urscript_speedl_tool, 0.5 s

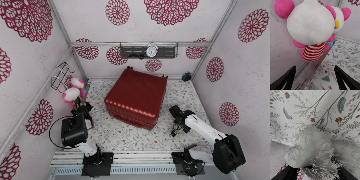R 369 816 328, 45 87 19, -59 13 80, 66. L -444 784 478, -62 24 75, 77 2 63, 92. Camera 894, 0 77 63, 100 0 0

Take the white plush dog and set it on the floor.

speedl(in_tool([0.000, 0.001, 0.001, 0.00, 0.00, -0.01]), a=5) # right
rq_move(186) # right
speedl(in_tool([0.000, 0.000, 0.000, 0.00, 0.00, 0.00]), a=5) # left
rq_move(0) # left
